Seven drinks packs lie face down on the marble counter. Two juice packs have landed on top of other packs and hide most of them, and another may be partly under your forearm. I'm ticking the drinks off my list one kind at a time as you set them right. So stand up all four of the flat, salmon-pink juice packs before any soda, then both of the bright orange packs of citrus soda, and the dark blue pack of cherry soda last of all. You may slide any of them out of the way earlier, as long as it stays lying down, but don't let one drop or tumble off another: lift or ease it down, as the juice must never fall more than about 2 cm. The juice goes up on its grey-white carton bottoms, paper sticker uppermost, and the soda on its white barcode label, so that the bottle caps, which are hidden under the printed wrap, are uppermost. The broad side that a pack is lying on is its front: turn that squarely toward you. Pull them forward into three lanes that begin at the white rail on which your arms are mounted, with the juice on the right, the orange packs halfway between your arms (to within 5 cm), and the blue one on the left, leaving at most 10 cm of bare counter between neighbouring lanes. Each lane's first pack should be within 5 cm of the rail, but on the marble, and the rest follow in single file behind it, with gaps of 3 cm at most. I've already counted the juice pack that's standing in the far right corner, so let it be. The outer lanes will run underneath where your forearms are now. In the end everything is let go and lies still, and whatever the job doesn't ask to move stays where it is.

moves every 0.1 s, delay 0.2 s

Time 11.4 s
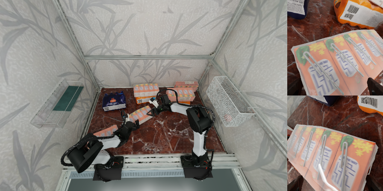C550 R511708375421561509546550573093 L477709354520552583592461503093

R493500491498496501500 L510496500501503497500
R493500491498496501500 L509496500501503496500
R489496485498494503500 L518488501504505493500
R484492479497491505500 L527479503506508489500
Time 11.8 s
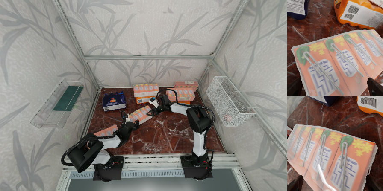C550 R511708375421561509546549574093 L477709354519552583592462503093

R484491478496491505500 L531475503507509487500
R483489477496490506500 L535471504508511485500
R489489474496490506500 L541470500508510484500
R494490472495489506500 L547469496508510484500
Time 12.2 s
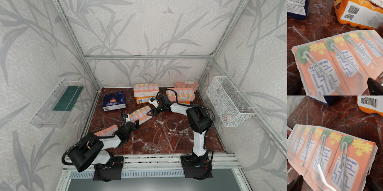C550 R511708375421561509546549574093 L477709354518551584592462503093

R499490469495489506500 L553468493507509483500
R503491466494489506500 L556468492506509481500
R508491463492488506500 L559468491505507480500
R510491460491487506500 L559468491504505480500
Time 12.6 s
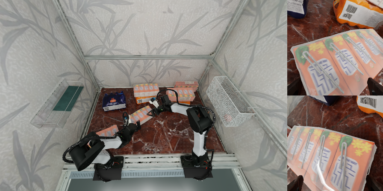C550 R512709375421561510546547575093 L480709352517550585593462504094

R512491457490487506500 L560470489503503481500
R514492452489486507500 L558472488503500481500
R515491449487486507500 L555473487503498482500
R515490448486485508500 L552475487502496483500
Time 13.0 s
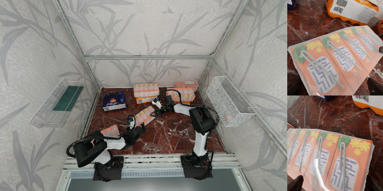C550 R519709374422562511546544577093 L489709347518550585591459504094

R515490446485485508500 L549476487502494483500
R515489444484486509500 L546477487502493484500
R516489442483486509500 L543478487503492485500
R516489441482487509500 L541480487503492486500
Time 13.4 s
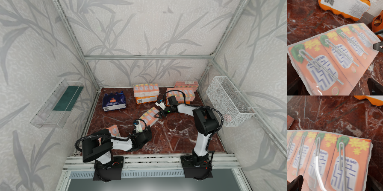C550 R527710371423563509544542580093 L500708341517550585590457507094

R517489440482487509500 L538481487504491487500
R517489439481488509500 L536482487504490488500
R518489438480488509500 L533482487505490489500
R516489438479489509500 L529483489506491490500
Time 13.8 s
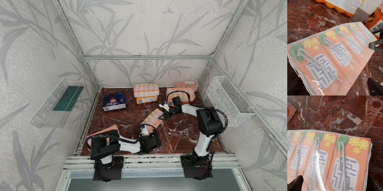C550 R536710367424564505540540582093 L511708334516549585588454510094

R509489441478491509500 L519483495506492491500
R506488443478492509500 L513484498507492492500
R505488444477493508500 L511484500507492494500
R506488445477494508500 L511484501508492495500
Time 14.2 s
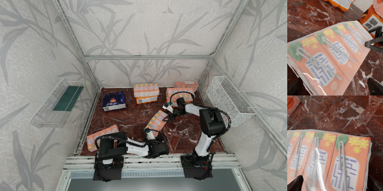C550 R543710363423564501535540585093 L521707328516549586586450513094

R503488447476496508500 L509484503507493495500
R501488448476496507500 L507484504507493495500
R501488449476497507500 L506484505508494495500
R502488449476497506500 L506485504508494496500
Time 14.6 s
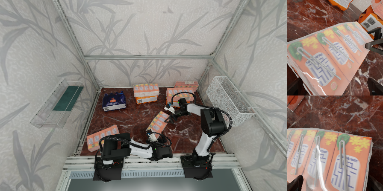C550 R546710360423564499531540586093 L524707326514548587585449514094

R503489448476497506500 L507484504509494495500
R503489449476497506500 L508484504508494496500
R501489450476498506500 L506484506508494496500
R499489452476498505500 L503485508508495496500
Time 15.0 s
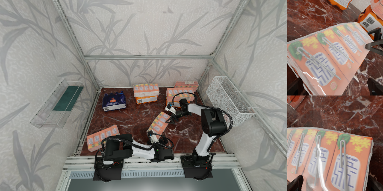C550 R548710359423564497529540587093 L526707324513547587584448515094

R497489453476499505500 L500485510508495496500
R497489454476499505500 L500485510508495496500
R497489454476499505500 L500485510508495496500
R496489454476499505500 L500485510508495496500
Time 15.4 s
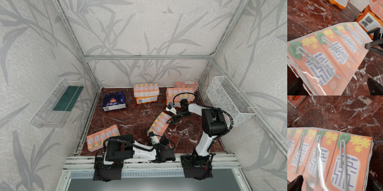C550 R549710358423563496528540587093 L527707323513547587584448515094

R496489454476499505500 L500485510508495496500
R497489454475499505500 L500485510508495497500
R496489454475499505500 L500485510508495497500
R500491465481500503500 L490494508507497503500
R504494475487501501500 L480502507506498509500
R512492485489501500500 L472501501505499511500
R520489494492501499500 L465500495505499513500
R527481506494504498500 L460493492504499512500
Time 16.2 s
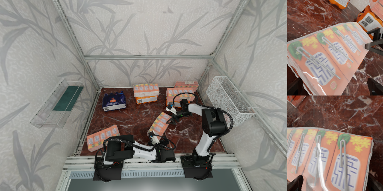C550 R549710358423563496528540587093 L527707323513547587584448515094

R531474518497506497500 L458483490504499509500
R511483525500501496500 L460487499500495501500
R491496525500495495500 L462497509496491494500
R477516512497490496500 L470512518497491497500
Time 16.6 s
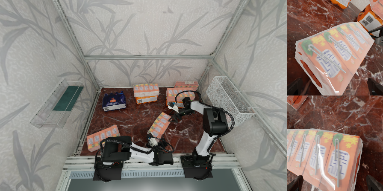C550 R553705362423564498531540586093 L524705319515548587583447515094

R474528501494489498500 L479520523498491500500
R489521498495494498500 L483516519500494504500
R501508502 L483514511501496507500
R508498506 L481511506502498510500
